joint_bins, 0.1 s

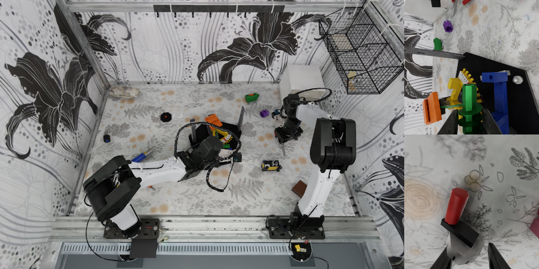R joints -2 118 81 -52 6 -24, 376 -333 24, 2 -10 -100, 36 -93 10, 41. L joints -55 94 50 5 -13 53, 289 -28 118, 64 -47 -60, -69 0 -73, 26. Camera -125 39 903, 52 1 -86, 0 -100 -1

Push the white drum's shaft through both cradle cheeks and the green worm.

124 127 128 128 121 103 115 128 128 128 128 128 128 0
